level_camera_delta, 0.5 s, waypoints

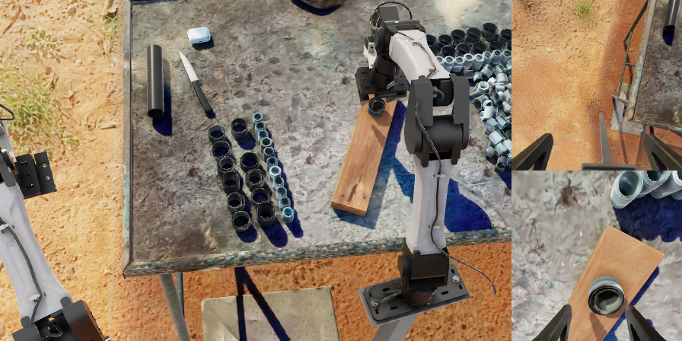R 273 1185 906, -2 99 13, 99 1 13, 55. L -403 959 550, -14 89 44, 95 0 31, 92. Camera 1255, 0 86 52, 100 0 0

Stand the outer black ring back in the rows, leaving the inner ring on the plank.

R505516501497500499499 L500500500
